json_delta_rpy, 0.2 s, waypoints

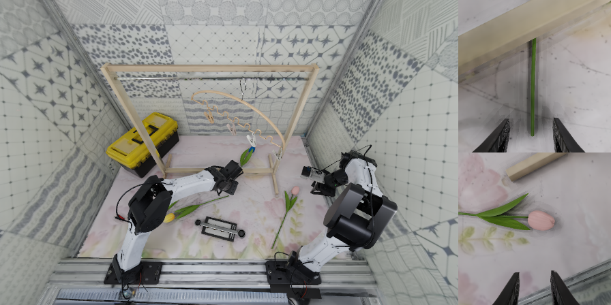R 299 -445 109, 14 27 -95, 90 -44 1, 34. L 357 -62 23, 36 -18 -91, -44 -90 0, 48. Camera -40 -58 794, 63 0 -78, 0 -100 0

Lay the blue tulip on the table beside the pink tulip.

{"right": {"position": {"x": -0.1, "y": 0.1, "z": 0.0}}, "left": {"position": {"x": -0.9, "y": 0.8, "z": -23.3}, "rotation": {"roll": 0.4, "pitch": 0.5, "yaw": -0.1}}}
